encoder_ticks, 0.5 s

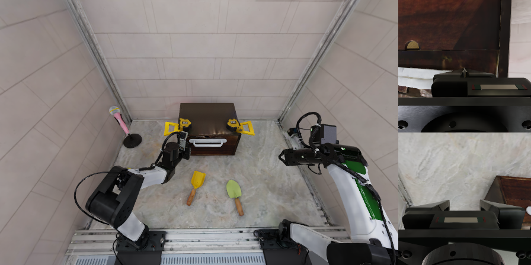R joints -12 69 72 -65 -12 -17, 280 -331 244, 49 10 -86, -13 99 3, 47. L joints -23 96 40 38 -1 -1, 428 117 146, 87 -38 -32, 39 92 -1, 0. Camera -51 60 811, 64 -1 -77, -1 -100 0
1910,2829,2868,1307,1912,1857,47,1782,3146,2500,2484,2038,2041,0

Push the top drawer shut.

1889,2805,2846,1342,1925,1866,48,1783,3146,2501,2486,2041,2043,0
